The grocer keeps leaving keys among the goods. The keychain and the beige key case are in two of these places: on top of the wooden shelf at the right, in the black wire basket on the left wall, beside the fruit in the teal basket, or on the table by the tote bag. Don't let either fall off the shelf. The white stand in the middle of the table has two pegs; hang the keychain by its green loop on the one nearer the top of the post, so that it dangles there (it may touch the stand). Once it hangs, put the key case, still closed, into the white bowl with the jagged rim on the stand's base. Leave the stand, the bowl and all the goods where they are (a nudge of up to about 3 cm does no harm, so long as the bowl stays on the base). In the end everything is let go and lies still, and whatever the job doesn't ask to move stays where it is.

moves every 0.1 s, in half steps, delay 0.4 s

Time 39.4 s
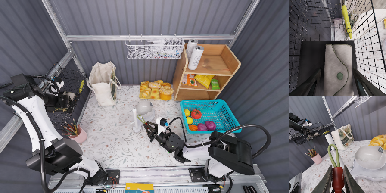C550 R500649326428491569561540569025 L387620345491581558599513498072

R501504503
L500504500
hold
hold
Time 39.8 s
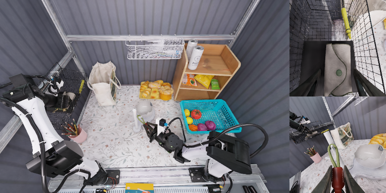C550 R499651327428493569562539568025 L388619344490580559599514498072

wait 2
L500502500499500502495
L498502499499500504495
R502500501500502500515 L497502501500500507490
R502500501500502500515 L497500501501502510490
R502502501500502500526 L497498501499502512490
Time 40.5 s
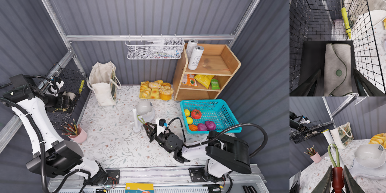C550 R499651327428493569562539568025 L388619344490580559599514498070

R502504501501500498516 L494498501499500512490
R504504498501500498510 L494498498499498512490
R503504495 L492498497499498509495
R514502486 L494492498499498509495
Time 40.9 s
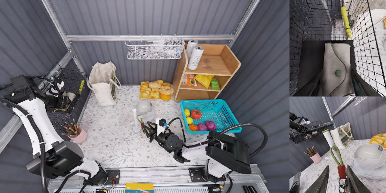C550 R499651327428492569562539568046 L388620344489580560599515498059

R526500476 L494486498497498508495
R549490470499504497500 L498466499500498507505
R564472466501508498500 L502446497502498508500
R577454475501512498500 L513424502508500510500
